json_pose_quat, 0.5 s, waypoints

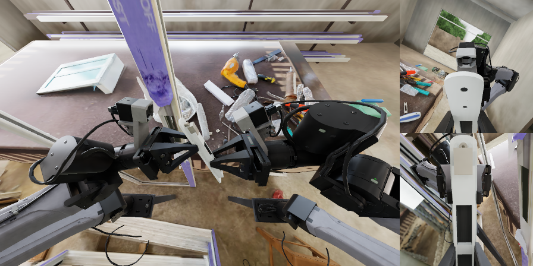R 122 -22 306, -7 98 -17, 88 -2 -47, 20. L 141 30 343, 13 -96 23, -89 -1 46, 27. Camera 57 9 552, 46 2 -89, 3 -100 -1
{"right": {"position": [0.122, -0.022, 0.306], "rotation": [0.564, -0.644, -0.413, -0.311], "gripper": 0.020}, "left": {"position": [0.141, 0.030, 0.343], "rotation": [0.644, 0.553, -0.281, 0.448], "gripper": 0.027}}

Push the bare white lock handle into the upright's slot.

{"right": {"position": [0.122, -0.022, 0.307], "rotation": [0.562, -0.643, -0.415, -0.312], "gripper": 0.064}, "left": {"position": [0.141, 0.029, 0.339], "rotation": [0.642, 0.560, -0.280, 0.443], "gripper": 0.000}}
